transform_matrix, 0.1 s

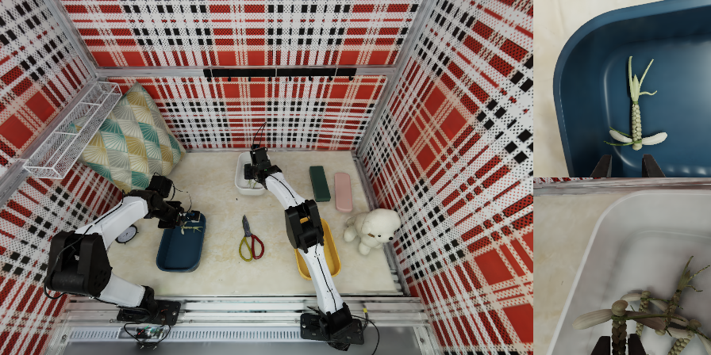R 578 31 87, 59 44 -68, 34 -90 -28, 10. L 307 269 75, 19 -19 -96, -98 0 -20, 18. Camera -72 -103 892, 61 5 -79, 8 -100 0
right matrix: 0.732 0.336 0.593 0.578 0.060 -0.898 0.436 0.031 0.679 -0.283 -0.677 0.087; gripper: 0.010
left matrix: -0.033 -0.981 0.193 0.307 -0.983 -0.003 -0.185 0.269 0.182 -0.196 -0.963 0.075; gripper: 0.018

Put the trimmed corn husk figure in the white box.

right matrix: 0.745 0.180 0.643 0.592 -0.108 -0.918 0.382 0.050 0.658 -0.354 -0.664 0.037; gripper: 0.009
left matrix: -0.027 -0.986 0.166 0.305 -0.982 -0.005 -0.186 0.271 0.184 -0.168 -0.968 0.058
